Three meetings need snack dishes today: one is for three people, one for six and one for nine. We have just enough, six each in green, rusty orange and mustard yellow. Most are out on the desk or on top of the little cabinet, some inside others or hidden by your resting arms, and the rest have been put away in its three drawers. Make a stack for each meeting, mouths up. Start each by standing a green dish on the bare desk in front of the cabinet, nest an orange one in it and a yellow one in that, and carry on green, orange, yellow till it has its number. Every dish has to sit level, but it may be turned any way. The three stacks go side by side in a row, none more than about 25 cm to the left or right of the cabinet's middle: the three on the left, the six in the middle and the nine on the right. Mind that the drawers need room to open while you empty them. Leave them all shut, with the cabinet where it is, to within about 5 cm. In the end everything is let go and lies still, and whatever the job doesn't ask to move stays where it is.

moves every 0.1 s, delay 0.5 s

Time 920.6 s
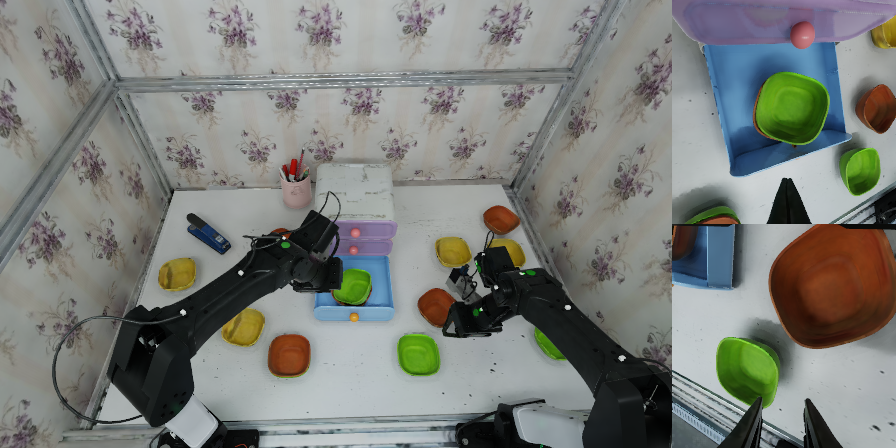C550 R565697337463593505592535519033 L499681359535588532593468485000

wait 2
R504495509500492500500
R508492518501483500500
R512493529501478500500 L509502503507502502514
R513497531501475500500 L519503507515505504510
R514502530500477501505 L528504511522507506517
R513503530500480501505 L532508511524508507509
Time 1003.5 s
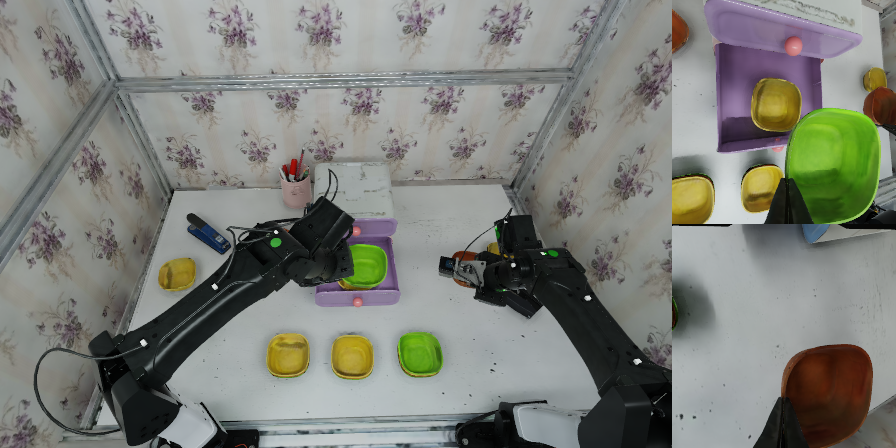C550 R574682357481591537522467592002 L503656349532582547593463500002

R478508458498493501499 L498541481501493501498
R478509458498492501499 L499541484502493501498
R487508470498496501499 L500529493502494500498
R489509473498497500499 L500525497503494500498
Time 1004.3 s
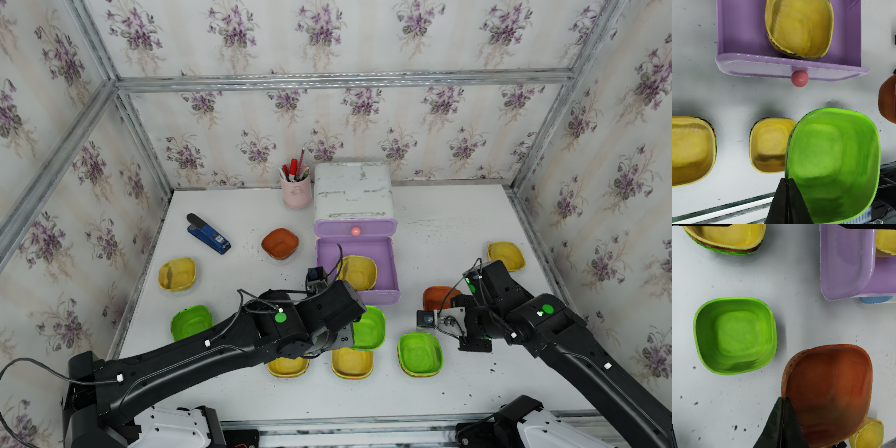C550 R556682333471590533502466594002 L501675327528586543595468503002

R497507487 L498517500502497501498
R497508487499500501499 L497518500502497502498
R497507488499499501499 L496517500502497502498
R497505490 L496516500502497502498
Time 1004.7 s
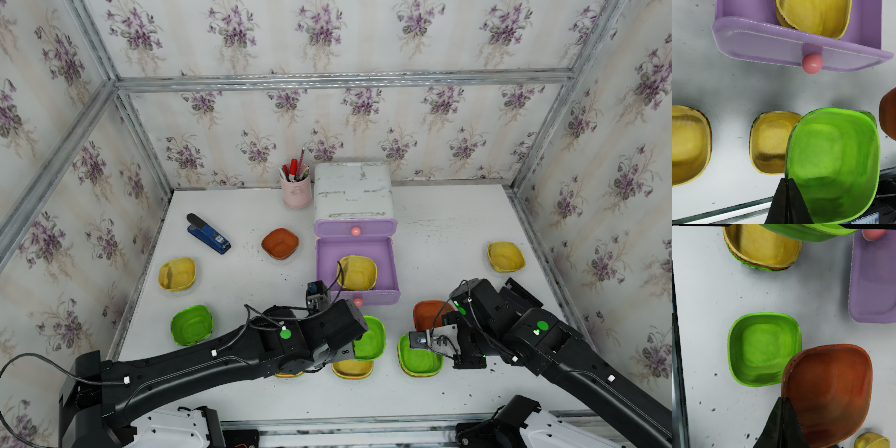C550 R553685327470590531496466594002 L502681325528586544594467506002

R496505491500499501499 L496516500502498502498
R496505490 L496516500502498503498
R497505492 L496515500502498503498
R498503494 L496512501502498503498
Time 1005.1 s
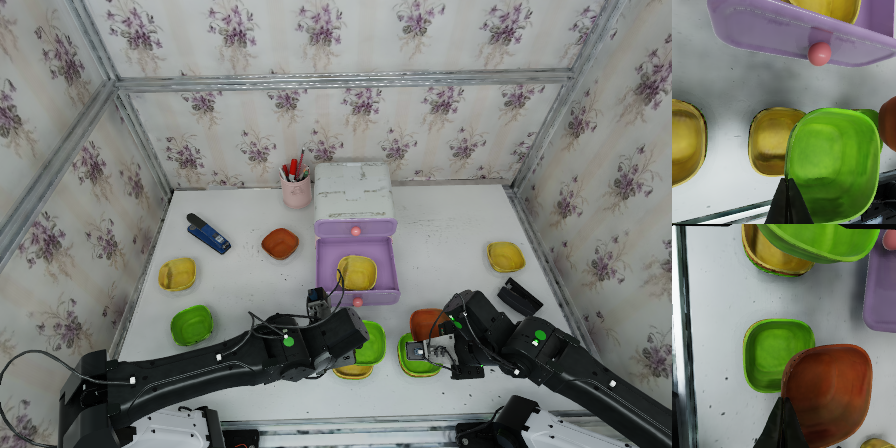C550 R552687323470591530495467594002 L502685324528585544594466507002

R499501497 L495511502502498503498
R500501498 L494510503502498503498
L494510503502498503498
R500501498 L494510502501498504498
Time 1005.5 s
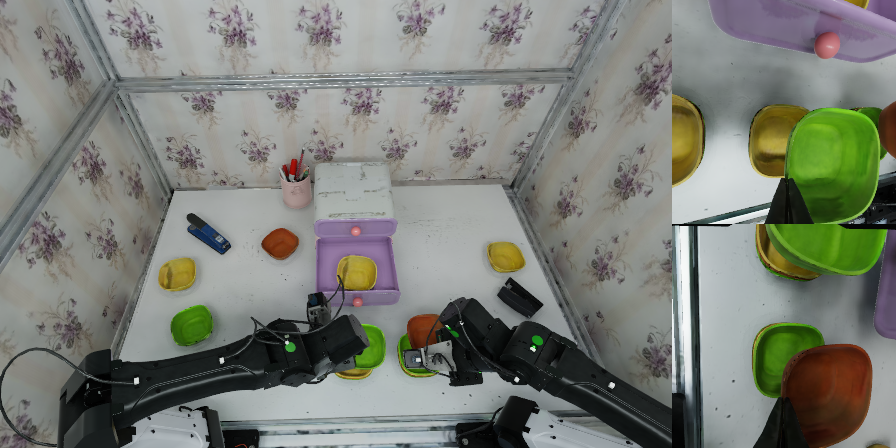C550 R550688321470591529492468594002 L502687323528585544594465507002

R500501498 L494509502501498504498
R500500498 L495508502501498503498
L496507501501499503498
L498506501
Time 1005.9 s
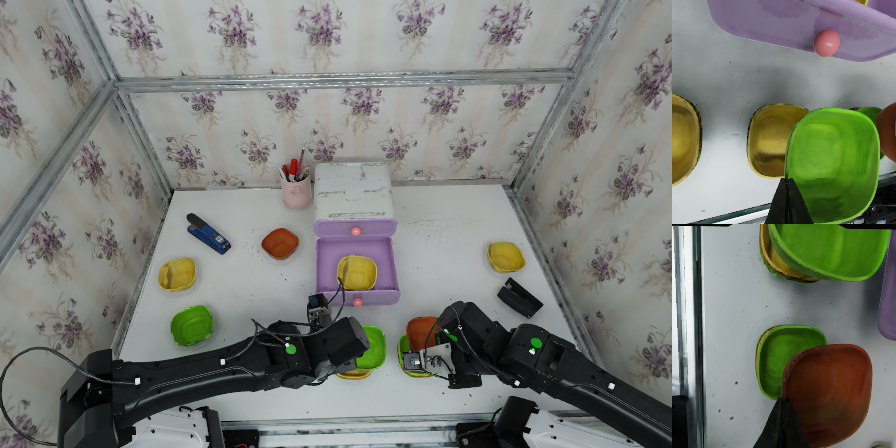C550 R550688320470591529493468594002 L503687323529585545593465507002

L500503500
L500502500
hold
hold
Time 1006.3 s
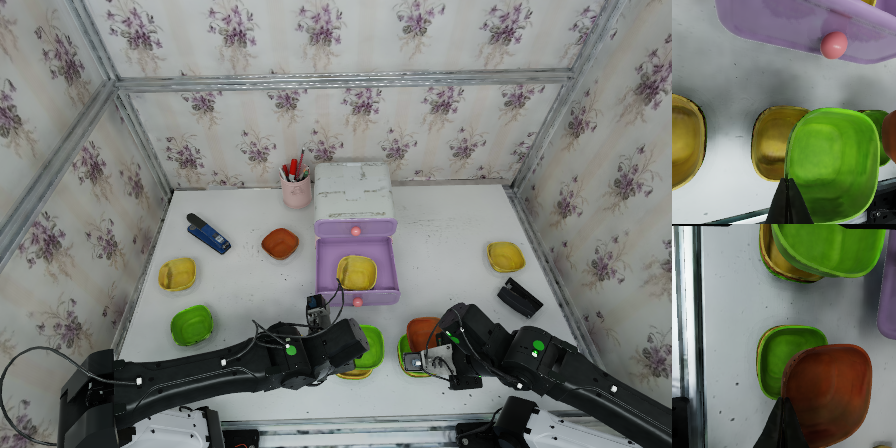C550 R550688320469590529494467594002 L501689323526585546594467509002

hold
R492505501503502504499
R484509502505506508499
R484517498504504507499
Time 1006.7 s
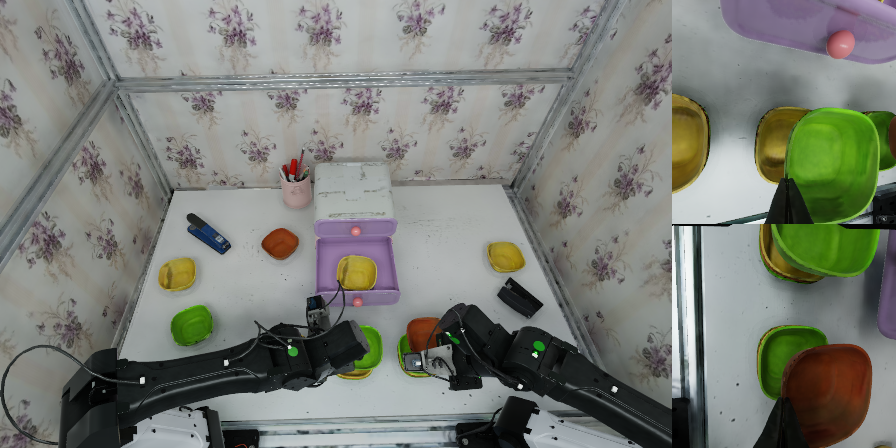C550 R550688320469590529494467594002 L501689323525585547594467509002

R486520497503502505499
R495522498501502502499 L500510505501500499498
R501524498500502499499 L500519509502499498498
R502514501 L496528509501498500498
R500505502 L495529509
R498499502501501501526 L494526505501499502498
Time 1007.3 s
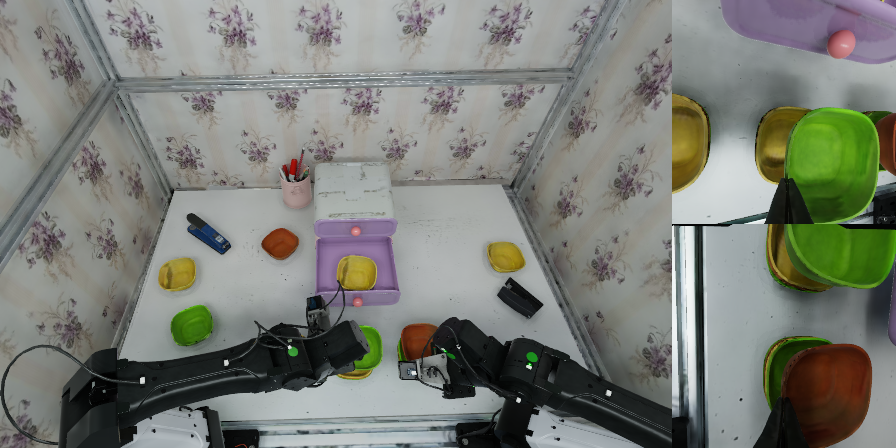C550 R547695317466589531495465594002 L501690323525585546594468509002

R499499502500501501526 L492524502500500503498
R499499501500500500517 L497512501
R500500501 L497507500
R506491495497505499500 L497503497499502502525
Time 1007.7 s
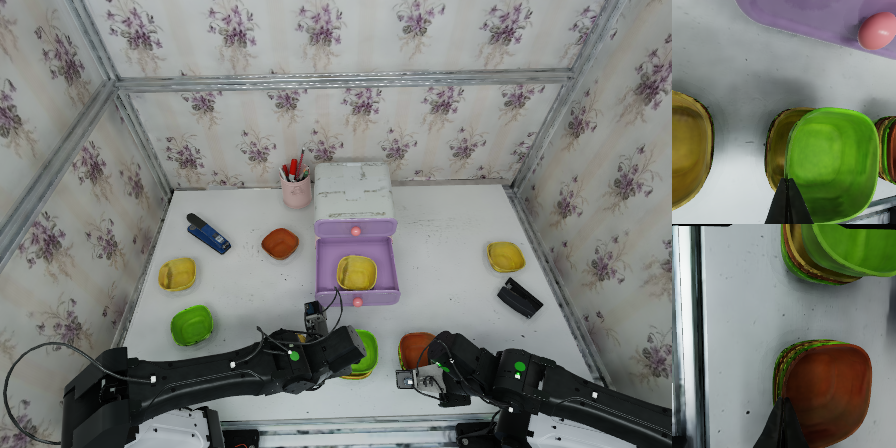C550 R547701316467589531496466594002 L499699324522586546595470511002

R512481489495510498500 L498500495500503501525
R509466490493515501500 L498499496500503501517
R505456493493519505500 L498498497
R503457499492523507500 L489487496499502504500
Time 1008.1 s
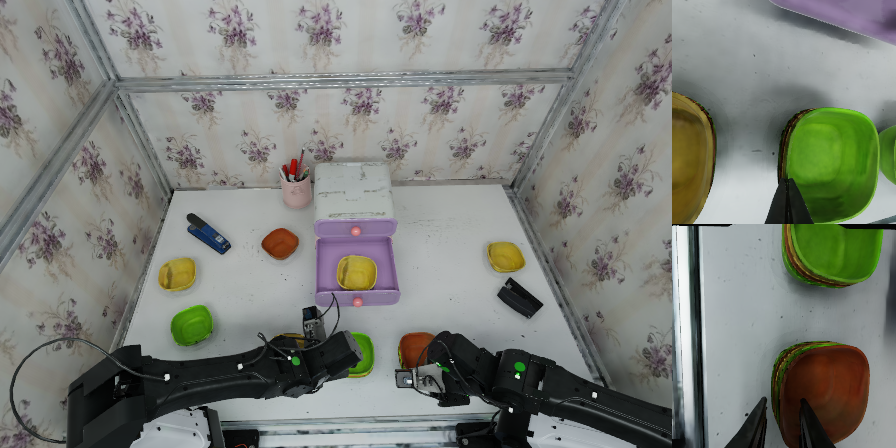C550 R547701317467589532496465594026 L498703325523585548594469511002

R502461500491524507500 L478478493499501507500
R501467505490524507500 L473467497500501512500
R498469510490524507500 L472460503502502515500
R496472515490525508500 L468468510502501516500
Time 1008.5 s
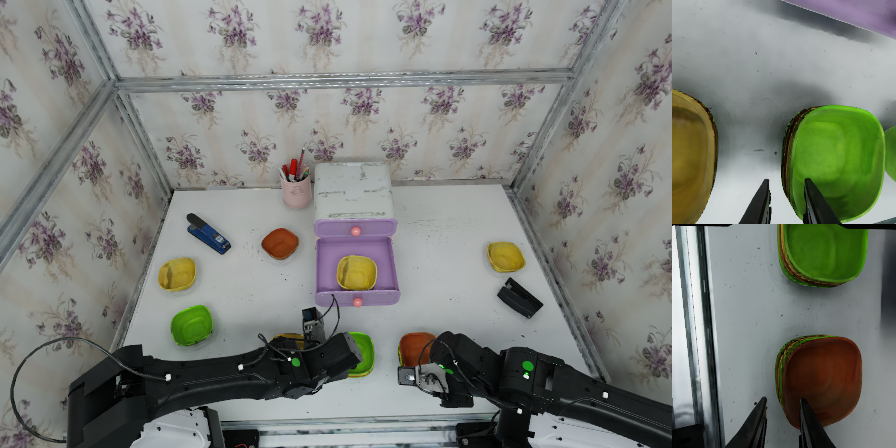C550 R547692315466589532507469595026 L498704324522585547595470511026

R494474518490525509500 L460478513502500517500
R492478521490524510500 L454486516502499516505
R491480524490524511500 L456486517502499515505
R490483527491524512500 L459486518503500513500
